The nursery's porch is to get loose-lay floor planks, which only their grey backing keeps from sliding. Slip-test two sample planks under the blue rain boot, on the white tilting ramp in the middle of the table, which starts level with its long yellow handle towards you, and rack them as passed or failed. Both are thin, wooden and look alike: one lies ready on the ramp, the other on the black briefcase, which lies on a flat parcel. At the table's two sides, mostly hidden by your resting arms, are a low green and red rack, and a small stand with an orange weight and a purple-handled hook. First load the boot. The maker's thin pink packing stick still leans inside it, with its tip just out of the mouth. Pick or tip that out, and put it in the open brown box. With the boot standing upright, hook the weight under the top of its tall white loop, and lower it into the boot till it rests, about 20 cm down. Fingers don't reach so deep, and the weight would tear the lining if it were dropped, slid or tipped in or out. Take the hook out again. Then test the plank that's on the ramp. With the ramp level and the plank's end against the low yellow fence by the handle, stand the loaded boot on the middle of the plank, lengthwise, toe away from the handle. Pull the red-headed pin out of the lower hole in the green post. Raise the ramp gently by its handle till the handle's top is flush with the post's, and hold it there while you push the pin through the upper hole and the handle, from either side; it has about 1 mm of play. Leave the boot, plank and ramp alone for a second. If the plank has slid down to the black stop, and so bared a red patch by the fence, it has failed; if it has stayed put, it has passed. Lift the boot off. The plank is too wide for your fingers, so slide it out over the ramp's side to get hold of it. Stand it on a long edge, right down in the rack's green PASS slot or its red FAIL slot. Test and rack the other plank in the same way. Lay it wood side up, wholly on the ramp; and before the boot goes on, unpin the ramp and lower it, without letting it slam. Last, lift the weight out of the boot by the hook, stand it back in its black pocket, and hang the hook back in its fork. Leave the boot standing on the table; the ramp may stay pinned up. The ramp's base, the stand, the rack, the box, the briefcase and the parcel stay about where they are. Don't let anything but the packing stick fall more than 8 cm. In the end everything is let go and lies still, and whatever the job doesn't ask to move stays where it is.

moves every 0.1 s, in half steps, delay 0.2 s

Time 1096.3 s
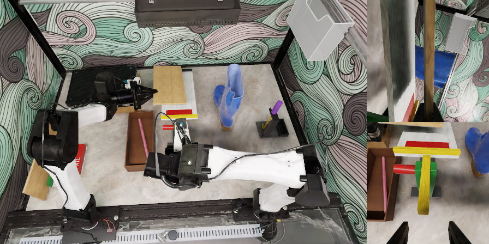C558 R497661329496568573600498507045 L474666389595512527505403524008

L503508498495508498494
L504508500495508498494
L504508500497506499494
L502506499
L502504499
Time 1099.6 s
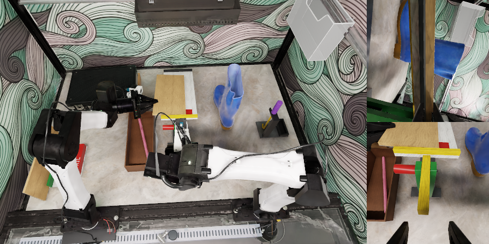C558 R497661329496568573600498507045 L474673382597511522506403524008

L500500496
hold
L501502497
L502504496
L501504497
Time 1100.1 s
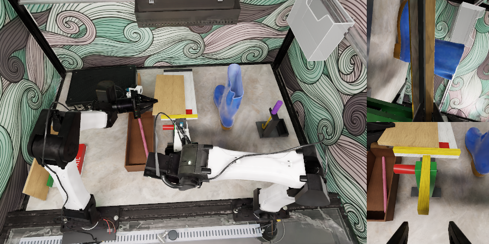C558 R497661329496568573600498507045 L474673382597512522506403524008

L501504497
L501504497
L501502497
L501504497
L501504497
L501504497
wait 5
L501504497497500499514
L501506497497500499511
L499508498500500500527
L499504510513496502517
L497502515515492503510
L498502517515492503500
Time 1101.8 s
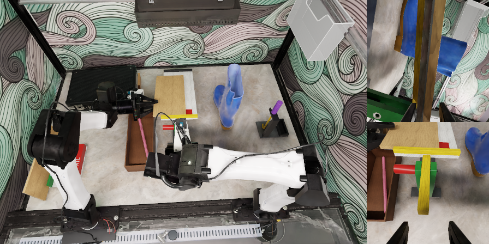C558 R497661329496568573600498507045 L474674380598511517505405532030

L476502514516490505500
L456498511518490504500
L435496507519490505500
L422488505524490505500
L438482496537498509500
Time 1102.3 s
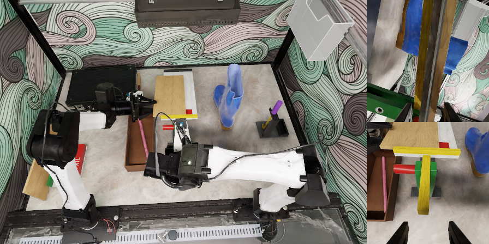C558 R497661329496568573600498507045 L471675379598511516505407535035

L458486487548504512500
L484488484557510516500
L496486489566512515500
L501482493572512517500
L502484492573512519500
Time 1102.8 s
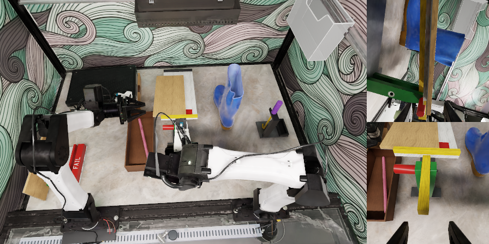C558 R497661329496568573600498507045 L462673375598511515507403525035

L504486491573512519500
L504486491571512520500
L505488488571512520500
L506490485573514519500
L509490483574516520500
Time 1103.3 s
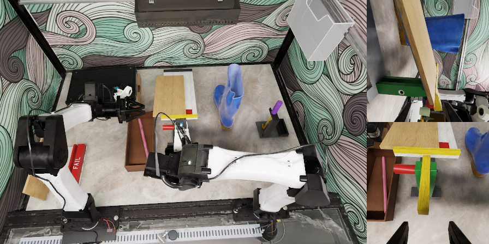C558 R497661329496568573600498507045 L462670371599513509514401492035

L509492483576516521500
L509494483577518523500
L509496483578518525500
L510500485578518527500
L512504484578518527500
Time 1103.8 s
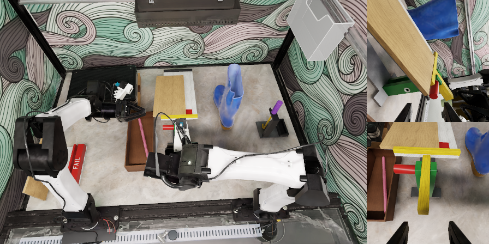C558 R497661329496568573600498507045 L464667366599515504516408464035

L513506483578518527500
L514508488578518527500
L512510489578518527500
L512514489577518526500
L512518489575518527500
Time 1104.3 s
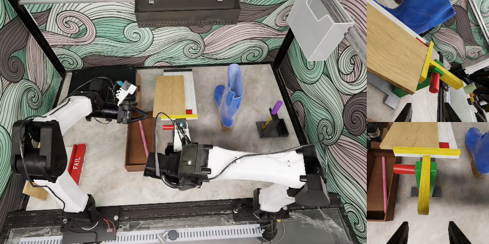C558 R497661329496568573600498507045 L467665361597522499516427434035

L513520486573518528500
L514522488573518528500
L511520491574518525500
L505520502560512521500
L503520505557510520496
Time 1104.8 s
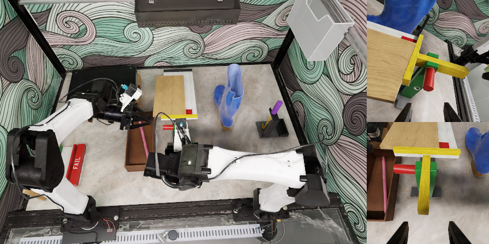C558 R497661329496568573600498507045 L471664354595531497511456411035

L504522507555510520500
L507520505556512521500
L503516510549508518500
L503516510549508518500
L503516510549508518500
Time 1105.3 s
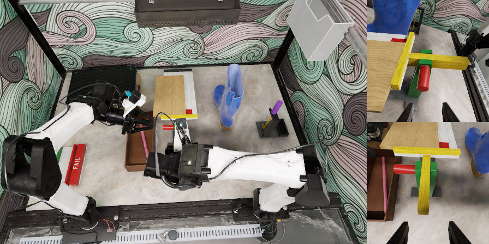C558 R497661329496568573600498507045 L473664351593536497506475403032

L505516509549508518500
L501516513541506516500
L496516518533502514500
L497516523527502512500
L496516521526500513500
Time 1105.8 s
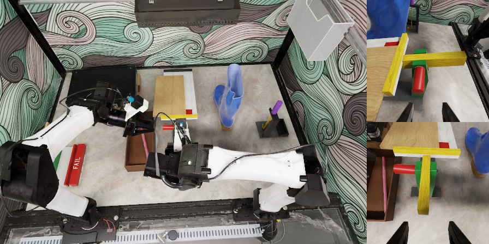C558 R497661329496568573600498507045 L474665349592539498503487401032

L496514521525500511500
L496514521525500511500
L498512517521500509500
L498510513514500508500
L499506507507500505500
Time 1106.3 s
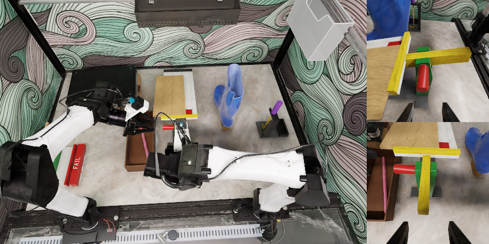C558 R497661329496568573600498507045 L474665351591542500503494400032

L499504503
hold
hold
hold
hold
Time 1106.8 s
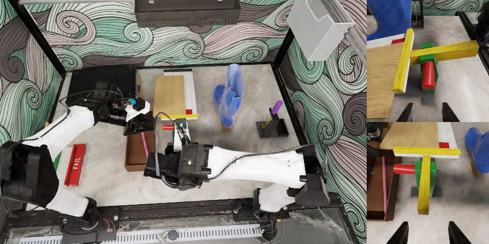C558 R497661329496568573600498507045 L473667352589545502503500400032

R494512515500504500500 L517508497
R490522531 L530518497
R486534545500508500500 L537524497
R484544548499506498500 L532520505
R483548544 L523514512
R487544537 L517510513
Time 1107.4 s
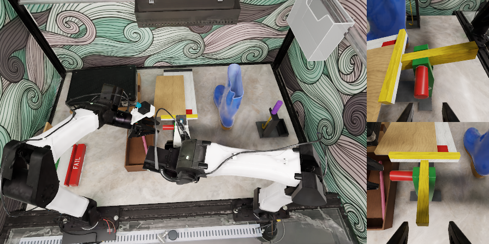C558 R497663334499568574600499503045 L478669350589545500500500400032

R487534526 L511510512
R486520515 L512514509
R487514505 L514516508
R489512501 L516520507494498501500
R493514499 L516522507494496501500
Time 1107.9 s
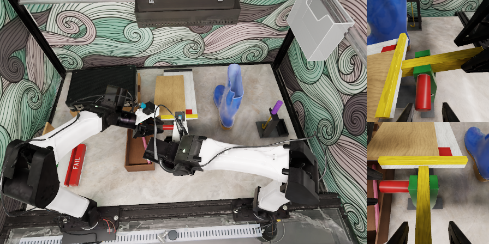C558 R496668340500567574600498502045 L482670351590544502501502400032

R496514500 L511520507494496501500
R497514499 L511518507494496501500
R497512499 L513516511496496500500
R497508499 L510516510496496500500
R497504499500500500460 L512518509494496501500
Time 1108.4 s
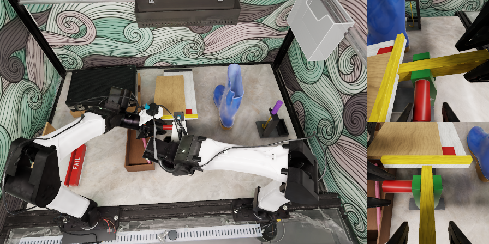C558 R495669340499568573600498503045 L484671351590544501501501400032

R500502500500500500460 L513518511494496501500
R500500500500500500475 L510518510494498501500
R500500500500500500484 L505514509494496501500
R502500499500500500484 L502510508
R500500500500500500484 L502508508
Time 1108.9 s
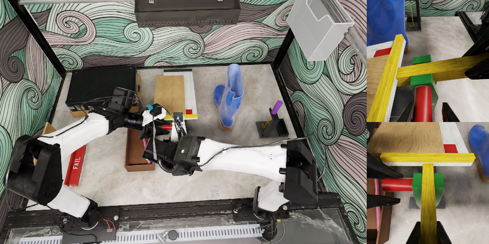C558 R495670340499568573600498503016 L486673351590544501501501400032

L501508506
L501508506
L500510504
L499508503
L499506503
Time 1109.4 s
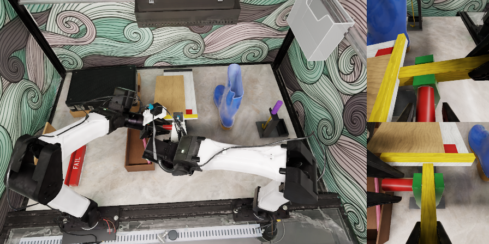C558 R495670340499568573600498503016 L486673352590544502502500400032

hold
hold
L500500500500500500469
L500500500502500499469
L499500498500502500484
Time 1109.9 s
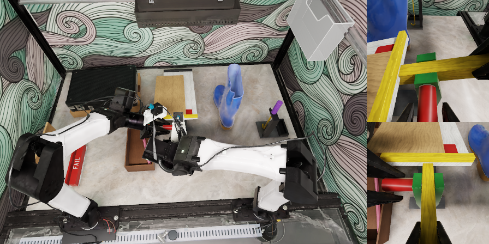C558 R495670340499568573600498503016 L486674352590545502503499400018

L499500498500502500484
L499500498500502500484
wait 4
R500498500 L485500497
R501496502 L470500496
R501496502 L458500494
R501494502 L446498494
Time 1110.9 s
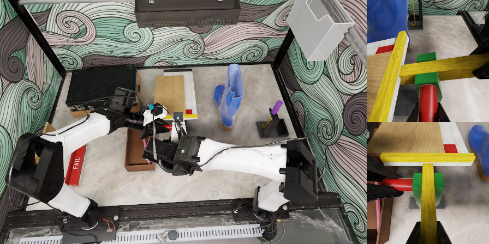C558 R495670340499568573600498503016 L486674353590544502502501400017

R501494502 L443498493
R501494502 L443498493
R501494502 L445498492
R501494502 L447498491
R501494502 L463510491
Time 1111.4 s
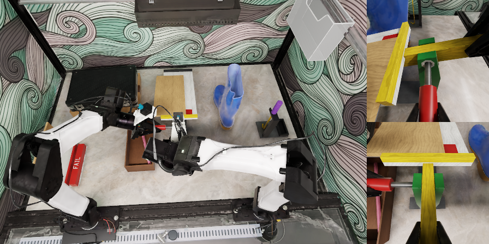C558 R495670340499568573600498503016 L477674352590543500501498400017

R501494502 L480518493
R501496502 L493526492
R501494502 L496538493
R500504500 L496542498
R501516497504500500490 L498540501506498499490
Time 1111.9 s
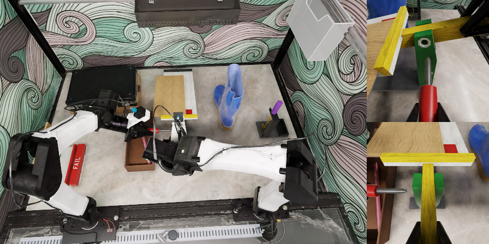C558 R495670340499568573600499503016 L472679350589545499501496400017

R500526496507500501490 L498536504508498498490
R501534493512500500490 L498536504508498498490
R501536493513500499490 L498538505508498498490
R502536495513500499490 L498538505508498498490
R502534495513500499490 L497538506508498498490
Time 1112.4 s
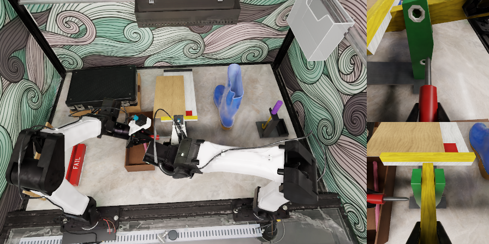C558 R495673339499567574600499503016 L472687348589545499501496400017

R502536496513500499490 L498536508508498498490
R502536496515500498490 L502526508508498498490
R502536496515502498490 L507516508508498498490
R501536497515500498490 L512504509508498498490
R502536499515500498490 L517500509
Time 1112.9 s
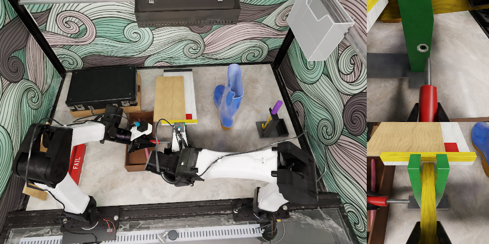C558 R495679338498563578600500503016 L471695348589545499501496400017

R502538499515502498490 L513500507
R502536499515500498490 L508500502
R502536499515500498490
R503536501515500498490
R503532501515500498490
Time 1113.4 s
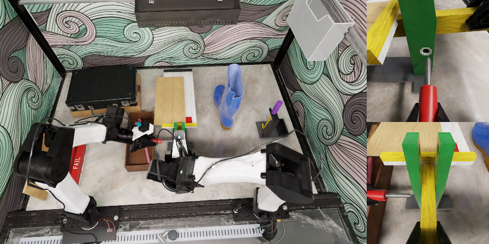C558 R495686338498557582600500503016 L473695349590544501501500400017

R503530501515500498490
R503526501512500498490
R504522502512500498490
R504514502510500497490
R504514502510500497490
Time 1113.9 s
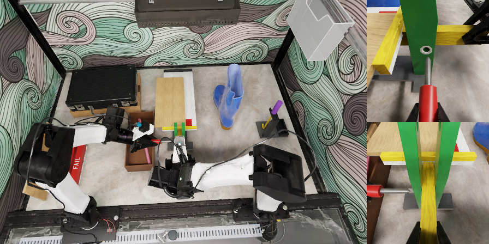C558 R495691337498553585600500503016 L473696349590544501502499400017

R504514502510500497490
R504518502511500499490
R504518502511500499490
R504512502510500497490
R504510502508500498490
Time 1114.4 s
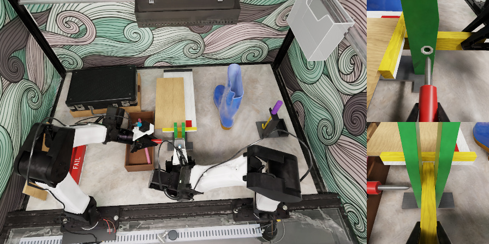C558 R495694337498551586600500503016 L473696349590544502503499400017

R504510502508500498490
R504510502508500498490
R504510502508500498490
R504510502508500498490
R504510502508500498490
R504510502508500498490
R504510502508500498490
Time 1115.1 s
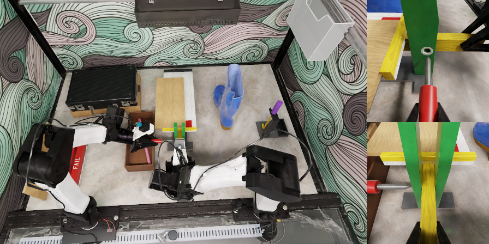C558 R495694337498551586600500503016 L473696349590544502503499400017

R504510502508500498490
R504510502508500498490 L498496501
R504510502508500498490 L495492503
R504510502508500498490 L501492502
R504510502508500498490 L506492503
R504510502508500498490 L506494506
R504510502508500498490 L506494506
R504510502508500498490 L503494510
R504510502508500498490 L501494511
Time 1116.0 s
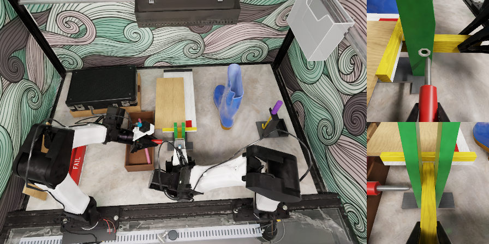C558 R495694337498551586600500503016 L474695348590544501502498400017

R504510502508500498490 L501494511
R504510502508500498490 L501494511
R504510502508500498490 L501494511
R504510502508500498490 L500494509
R504510502508500498490 L502496508
R504510502508500498490 L500498504
R504510502508500498490
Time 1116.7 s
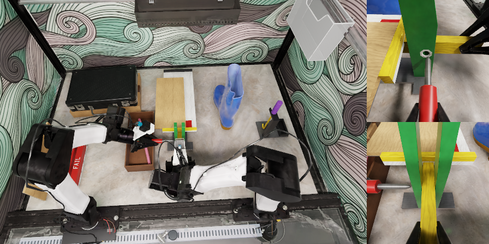C558 R495694337498551586600500503016 L474695349590544501502499400017

R504510502508500498490
R504510502508500498490
R505510502508500498490 L503502501
R505510502508500498490 L506502499
R504510502508500498490 L509502500
R504510502508500498490 L511502499
R504510502508500498490 L509502500
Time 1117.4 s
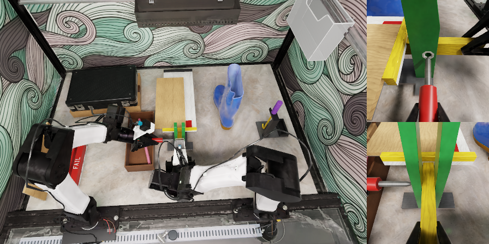C558 R495694337498551586600500503016 L475694350590544502502500400017

R504510502508500498490 L509504500
R504510502508500498490 L509504500
R504510502508500498490 L511504499
R504510502508500498490 L513504499
R504510502508500498490 L517504497
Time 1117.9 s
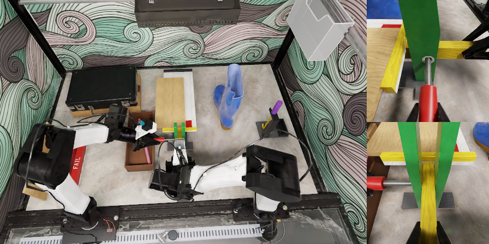C558 R495694337498550586600500503016 L476694350590544502503500400017

R504510502508500498490 L518504499
R504510502508500498490 L519502501
R504510502508500498490 L519502501
R504510502508500498490 L519504501
R504510502508500498490 L521504500
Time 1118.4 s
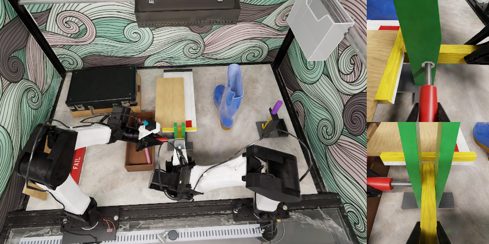C558 R495694337498550586600500503016 L479694350589546502503499400018

R505510502508500498490 L522504502
R504510502508500498490 L521504500
R505510502508500498490 L520502503
R504510502508500498490 L522504502
R504510502508500498490 L522502502
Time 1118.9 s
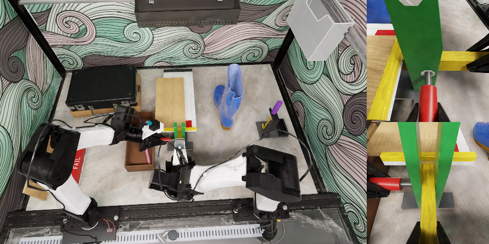C558 R495694337498550586600500503016 L482694350589546502503499400018

R504510502508500498490 L522502502
R504510502508500498490 L522502502
R504510502508500498490 L523502503
R504510502508500498490 L517502502
R504510502508500498490 L511502503
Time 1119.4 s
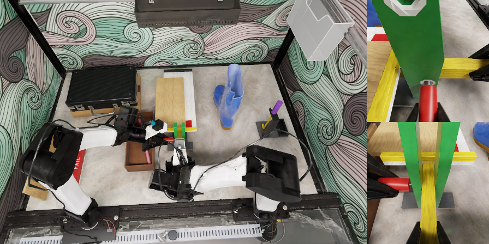C558 R495694337498550586600500503016 L485694350589546503504499400018

R504510502508500498490 L506502503
R504510502508500498490 L505502502
R504510502508500498490 L506502503
R504510502508500498490 L505502502
R504510502508500498490 L505502502
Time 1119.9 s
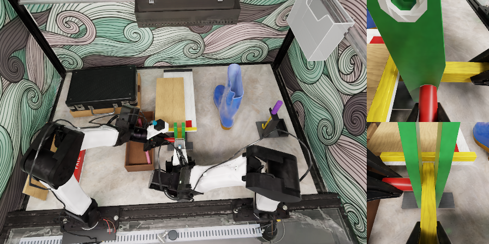C558 R495694337498550586600500503016 L486695350589546503504499400018

R504510502508500498490 L505502502
R504510502508500498526 L505502502501502497516
R504510502508500498526 L505502502499502498516
R505510502508500498522 L505502502499502498515
R507504501507502501500
R507500501506502503500
